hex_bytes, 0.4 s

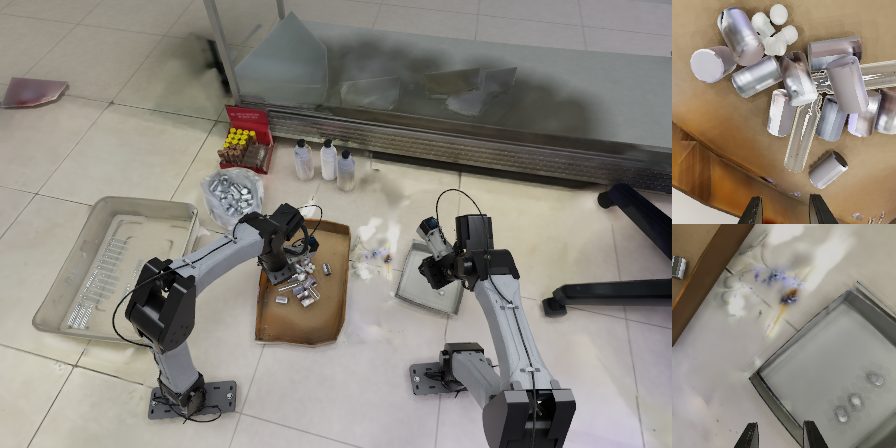R 197 824 382, -34 86 38, 87 13 48, 26. L -164 910 405, 2 100 3, 52 2 -85, 27. Camera 989, -2 85 52, 100 2 0

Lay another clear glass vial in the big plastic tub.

800800800800800800B5C82E8288B57E97F788AB85
